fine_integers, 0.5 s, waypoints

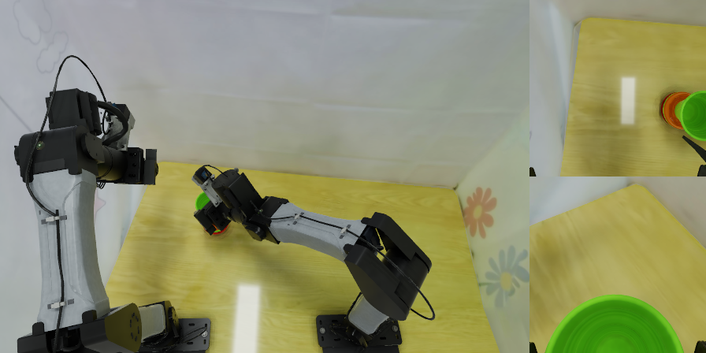R 293 131 137, 49 60 -63, 77 -63 0, 92. L 282 268 309, 48 -2 -88, -4 -100 1, 92. Camera -86 5 852, 54 -2 -84, -2 -100 1
29330,13093,13700,-22978,-10878,-11000,9220,28159,26772,30920,30298,-613,7675,9220

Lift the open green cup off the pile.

29121,12698,14900,-22974,-10896,-10992,6252,28164,26772,30925,30298,-614,7680,9220
